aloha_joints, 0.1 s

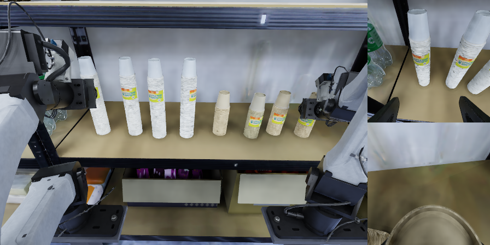R joints -31 87 30 29 -20 -11, 367 -422 99, 89 -13 -44, -14 -99 0, 59. L joints 18 18 32 -37 13 5, 213 300 221, 92 7 -39, 8 -100 0, 78. Camera -252 26 430, 84 0 -53, 1 -100 1
[0.313, 0.314, 0.552, -0.642, 0.219, 0.088, 0.84, -0.541, 1.516, 0.522, 0.499, -0.353, -0.185, 0.64]

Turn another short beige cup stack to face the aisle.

[0.313, 0.314, 0.552, -0.642, 0.219, 0.088, 0.85, -0.527, 1.491, 0.500, 0.514, -0.309, -0.163, 0.56]
